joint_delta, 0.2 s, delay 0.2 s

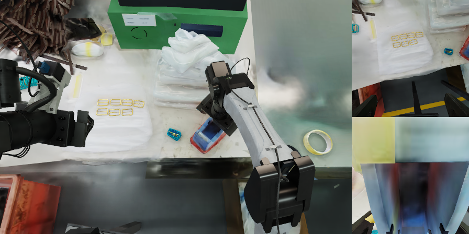R joints 20 129 112 -70 5 56, 427 -85 64, 7 -6 -100, -58 -82 1, 92. L joints 12 77 99 -85 7 11, 272 266 309, 47 -2 -88, -2 -100 1, 91. Camera 133 12 743, 39 6 -92, 15 -99 0

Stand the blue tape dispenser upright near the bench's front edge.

R493492460526499484460 L500500500500500500501
